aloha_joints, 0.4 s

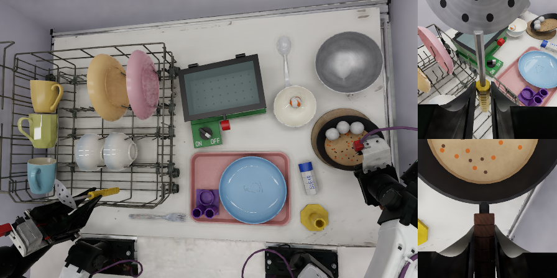R joints -38 86 57 -47 -13 -55, 230 -472 90, 32 3 -95, 31 -95 7, 19. L joints -18 34 47 -21 27 4, 215 157 331, 70 -70 -13, -71 -71 -1, 16. Camera 288 -206 876, 8 19 -98, 0 -98 -19
[-0.311, 0.600, 0.824, -0.363, 0.471, 0.073, 0.18, -0.662, 1.497, 0.994, -0.824, -0.228, -0.968, 0.21]

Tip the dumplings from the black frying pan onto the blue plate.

[-0.311, 0.600, 0.824, -0.363, 0.471, 0.073, 0.00, -0.760, 1.629, 1.141, -0.976, -0.398, -1.078, 0.00]
